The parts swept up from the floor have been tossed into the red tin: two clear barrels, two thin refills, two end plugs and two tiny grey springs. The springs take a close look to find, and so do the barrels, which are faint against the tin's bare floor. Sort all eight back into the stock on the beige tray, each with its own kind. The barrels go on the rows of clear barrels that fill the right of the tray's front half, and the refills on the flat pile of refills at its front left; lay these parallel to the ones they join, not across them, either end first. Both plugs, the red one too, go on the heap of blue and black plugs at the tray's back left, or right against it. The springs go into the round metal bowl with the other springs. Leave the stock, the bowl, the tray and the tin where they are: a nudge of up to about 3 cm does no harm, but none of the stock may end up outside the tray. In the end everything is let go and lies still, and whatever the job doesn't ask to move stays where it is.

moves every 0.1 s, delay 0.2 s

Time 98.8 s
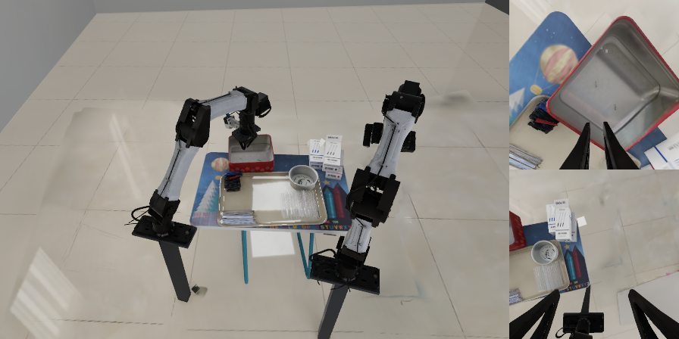C543 R599664452514588546597497475095 L488716517493599514567494574019

L493530516501492502500
L493524516502493501500
L495521513502494502500
L497518509501496502500
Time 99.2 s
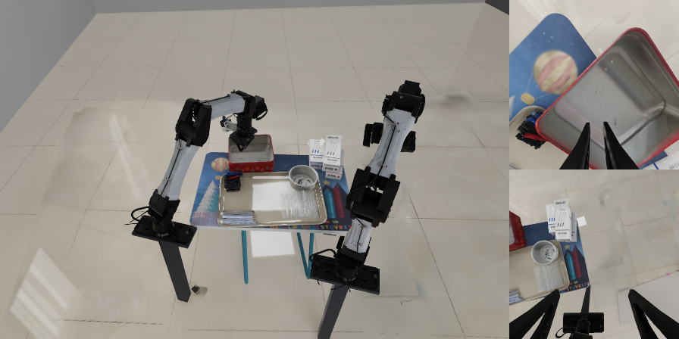C543 R599664452514588546597497475095 L486723521492599514563495578019

L498518506500497502500
L498519505500497503500
L497519505500497503500
L497518505499497503500
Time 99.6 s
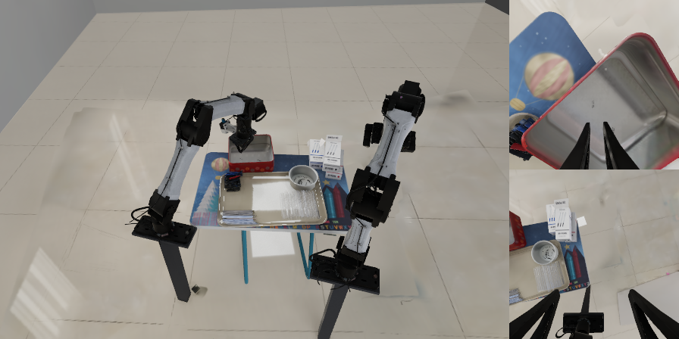C543 R599664452514588546597497475095 L485726523491599515560494579019

L496518504499497503500
L496515504499498503500
L497511504
L498508504
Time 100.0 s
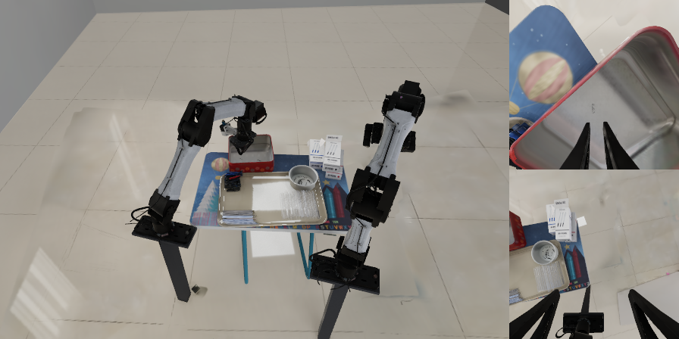C543 R599664452514588546597497475095 L485729523490599513560495580019

L498508504
L498508504
L498508503
L498506503
L499502503
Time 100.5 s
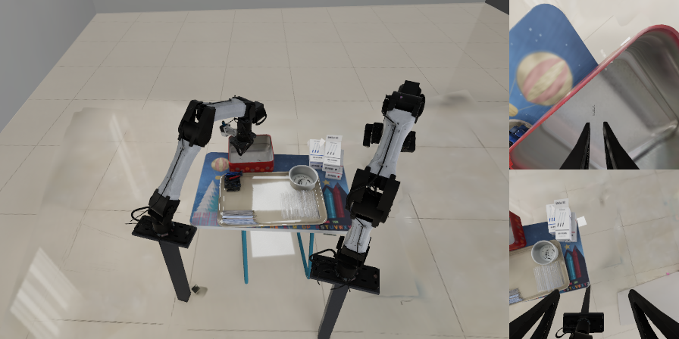C543 R599664452514588546597497475095 L485731523489599513559496580019

L500499503
L500498502
L501498502
L501498501
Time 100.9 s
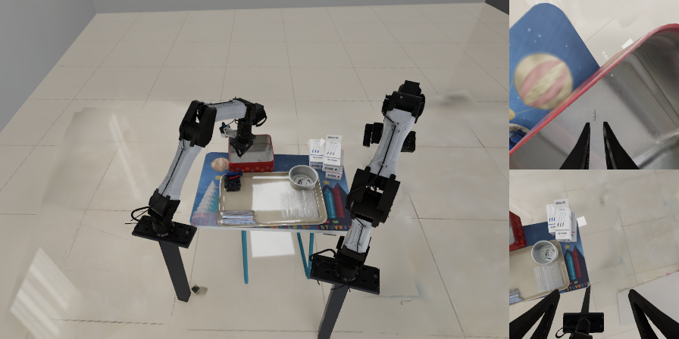C543 R599664452514588546597497475095 L484732524488598513559497581019

L501498501
hold
hold
L499501498
